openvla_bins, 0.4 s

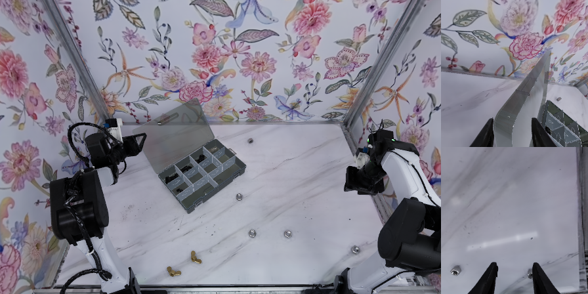R 440 142 834, 1 54 84, 97 21 -14, 40. L -305 -39 951, 44 -54 72, 82 -10 -57, 42. Camera 870, -1 -64 -76

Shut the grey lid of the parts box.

128 128 128 128 128 128 108 157 136 86 176 102 190 113
